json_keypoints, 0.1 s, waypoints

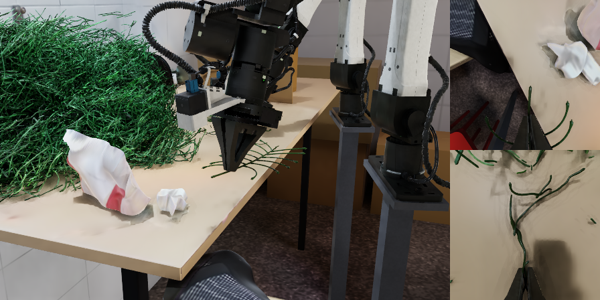R 290 -76 67, 44 11 -89, 26 -96 1, 5. L 285 354 126, 18 22 -96, 75 -67 -1, 3. Camera 247 984 337, 7 -95 -29, -100 -7 0
{"right": {"points": [237.5, -89.4, 174.6, 286.5, -63.9, 67.3, 293.2, -88.5, 67.5]}, "left": {"points": [262.3, 328.3, 240.7, 293.0, 346.8, 125.6, 276.0, 362.0, 125.8]}}

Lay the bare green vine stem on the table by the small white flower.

{"right": {"points": [226.5, -91.9, 220.0, 277.9, -73.6, 112.6, 281.3, -93.3, 112.8]}, "left": {"points": [235.7, 375.0, 238.0, 267.5, 395.6, 123.7, 252.8, 409.2, 123.8]}}
